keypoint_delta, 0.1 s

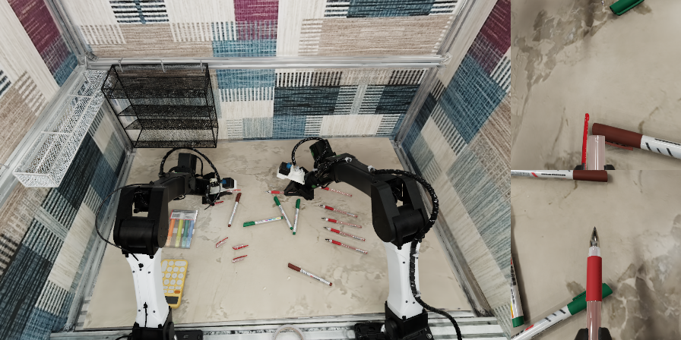R 103 814 559, -70 71 7, 13 3 99, 8. L -110 828 573, 73 62 29, 2 40 -92, 12. Camera 880, -1 78 63, 100 1 0

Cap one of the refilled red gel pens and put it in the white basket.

R478488511492492509489491494 L503477503505481529507484504
